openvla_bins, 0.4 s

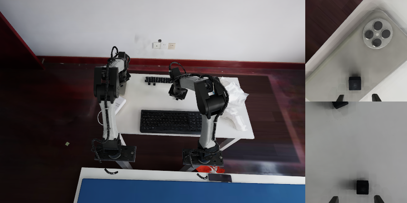R 157 -36 1075, 6 27 96, 92 37 -16, 38. L -207 -126 1111, -17 32 93, 75 -58 33, 29. Camera 952, 1 -50 -87

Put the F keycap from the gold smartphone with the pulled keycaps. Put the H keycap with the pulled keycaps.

129 131 134 126 128 127 102 127 130 134 128 128 128 80
